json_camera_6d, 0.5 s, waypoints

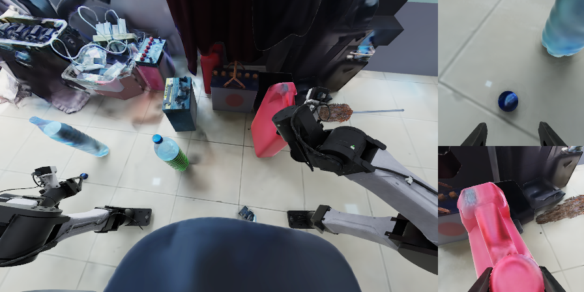R 248 -94 470, 30 -57 76, 94 31 -13, 47. L -656 157 652, -21 -34 92, 94 -32 10, 54. Camera 725, -1 -38 -92
{"right": {"position": [0.248, -0.094, 0.470], "rotation": [0.163, -0.758, -0.632, 0.940, 0.314, -0.134], "gripper": 0.047}, "left": {"position": [-0.656, 0.157, 0.652], "rotation": [-0.256, -0.886, -0.386, 0.943, -0.317, 0.103], "gripper": 0.054}}

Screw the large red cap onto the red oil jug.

{"right": {"position": [0.248, -0.093, 0.470], "rotation": [0.147, -0.767, -0.624, 0.943, 0.299, -0.146], "gripper": 0.067}, "left": {"position": [-0.656, 0.157, 0.652], "rotation": [-0.257, -0.886, -0.385, 0.943, -0.318, 0.102], "gripper": 0.053}}
